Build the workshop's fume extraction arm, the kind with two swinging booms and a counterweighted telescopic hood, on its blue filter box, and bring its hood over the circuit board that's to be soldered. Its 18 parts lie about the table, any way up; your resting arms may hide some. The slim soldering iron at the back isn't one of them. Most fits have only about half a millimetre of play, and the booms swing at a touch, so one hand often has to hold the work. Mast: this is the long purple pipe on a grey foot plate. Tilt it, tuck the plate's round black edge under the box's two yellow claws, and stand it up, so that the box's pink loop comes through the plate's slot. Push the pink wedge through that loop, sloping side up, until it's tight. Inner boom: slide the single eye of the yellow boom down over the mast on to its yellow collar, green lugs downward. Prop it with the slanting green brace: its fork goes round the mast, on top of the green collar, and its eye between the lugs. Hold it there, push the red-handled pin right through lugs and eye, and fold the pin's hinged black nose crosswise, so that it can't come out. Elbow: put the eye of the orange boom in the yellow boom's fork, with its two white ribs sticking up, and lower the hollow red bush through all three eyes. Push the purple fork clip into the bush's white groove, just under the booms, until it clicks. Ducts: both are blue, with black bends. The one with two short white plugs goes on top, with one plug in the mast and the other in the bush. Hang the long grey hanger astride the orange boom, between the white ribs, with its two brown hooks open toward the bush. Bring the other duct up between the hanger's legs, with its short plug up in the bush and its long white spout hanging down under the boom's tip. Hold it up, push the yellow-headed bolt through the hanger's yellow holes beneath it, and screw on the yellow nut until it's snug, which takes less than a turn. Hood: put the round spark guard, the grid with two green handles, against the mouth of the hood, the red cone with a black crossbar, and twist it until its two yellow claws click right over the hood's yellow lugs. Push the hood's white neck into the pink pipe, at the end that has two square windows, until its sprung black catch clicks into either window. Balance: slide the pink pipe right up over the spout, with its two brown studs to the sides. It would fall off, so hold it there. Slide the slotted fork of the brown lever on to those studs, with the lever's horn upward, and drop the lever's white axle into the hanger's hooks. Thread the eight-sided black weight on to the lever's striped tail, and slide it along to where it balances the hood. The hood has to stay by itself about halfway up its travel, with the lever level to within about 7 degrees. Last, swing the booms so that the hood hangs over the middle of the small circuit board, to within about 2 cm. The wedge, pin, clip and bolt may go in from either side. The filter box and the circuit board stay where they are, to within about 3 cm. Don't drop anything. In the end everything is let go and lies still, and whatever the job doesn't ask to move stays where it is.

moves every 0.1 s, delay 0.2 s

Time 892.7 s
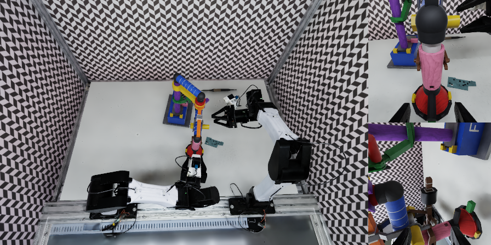C561 R533684356407536508536593499046 L512696317511522597599500489052

R529497493505505476500 L496472483487512485500
R533500491505506472500 L495475483485513484500
R535503490504506470500 L495481483484514485500
R537506490504506469500 L496487486484514487500
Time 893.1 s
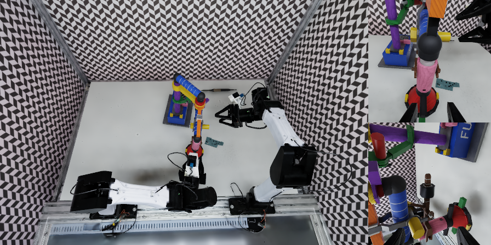C561 R538680355413546514547588504060 L513685313522526594597483482036

R539507490503506469500 L497490488484515487500
R540507491503506468500 L497491490484515487500
R541506491503507468500 L498491493484516486500
R541505492504507468500 L499493497484516486500
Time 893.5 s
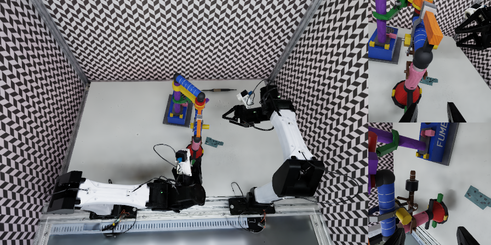C561 R547678353428565523569572509060 L512675309539531586588461474035

R542503492504508468500 L500494499484516485500
R543502493504507468500 L502495500484517484500
R543501493505507468500 L504494500484518482500
R544501493505507468500 L506495502484519482500
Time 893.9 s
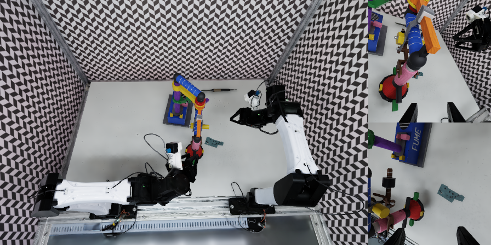C561 R557677350449580532586550510060 L509669309554535576577443471035

R544500493505508468500 L508494502484520481500
R545500493504508468500 L509494503484521480500
R545502493504509468500 L509494502485521479500
R534506496501507476500 L509493504485521478500
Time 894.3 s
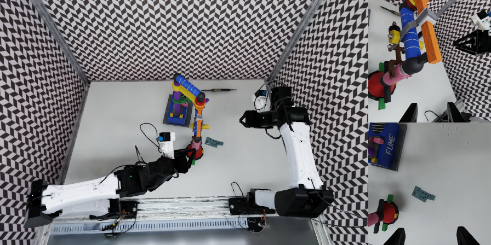C561 R568674348474586543596525509060 L507667313568534565562427473035

R523508499500505484500 L509491504486522477500
R515508504499504490500 L508489507486522476500
R511508505499503493500 L507489508487522476500
R508508505499503495500 L507491511487522476500
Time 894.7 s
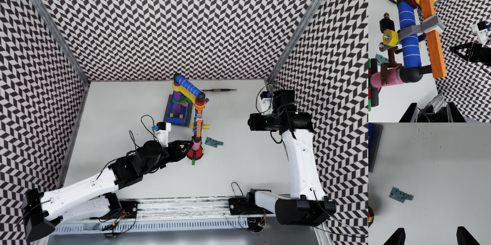C561 R575673346492588547600506506060 L506666320581529552545413479035

R507508505499503496500 L507493511488522477500
R505507504499502497500 L507492503493519482500
R504505504 L506490500495518484500
R502503503 L503489500497516485500
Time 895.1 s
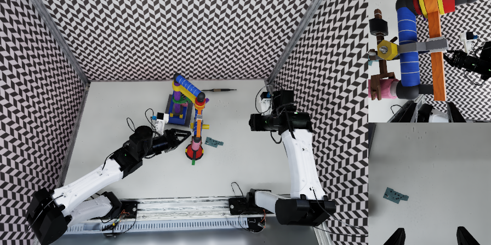C561 R577674346496588547600502504060 L505666329590518539524404489035

R501502502 L501493504497514486500
L500496502499510490500
L501497498500510491500
L501497498501509492500
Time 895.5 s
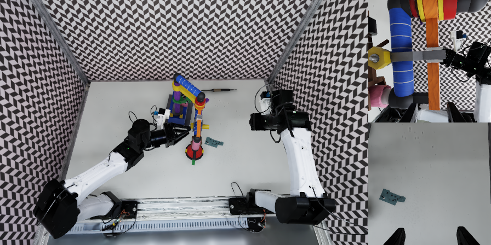C561 R578675347498588547600500504060 L506665332595509530511401494035

L500500502500508493500
L499503503499507494500
L498502503499507494500
L498501502500507494500
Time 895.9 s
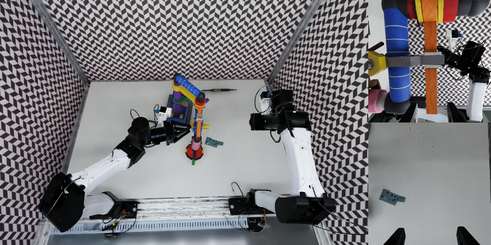C561 R578675347498588547600500504060 L506664334597504525505400496035

L498500499501506495500
L499499497502506496500
L499498495503505497500
L498500496503504498500
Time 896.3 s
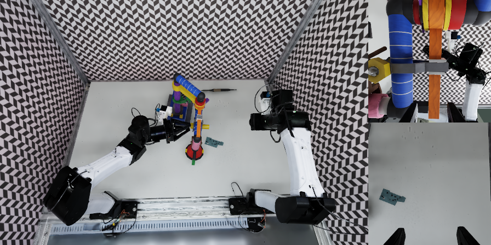C561 R578675347498588547600500504060 L506665336597501523502400499035

L498501497503503498500
L498501497502503498500
L498502497502503499500
L499503497
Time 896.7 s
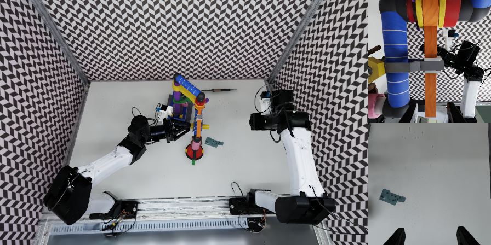C561 R578675347498588547600501503060 L506664336598499521500400497035

L499502498
L500502499
hold
hold
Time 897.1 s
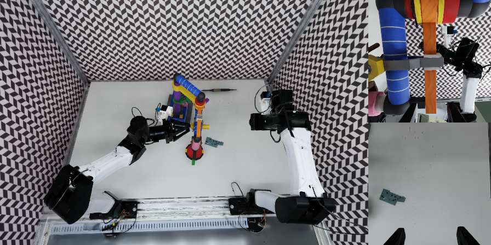C561 R578675347498588547600501503060 L506664335598498518499400496035

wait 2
L509500502
L517500503
L522498504499499500500
L520491504
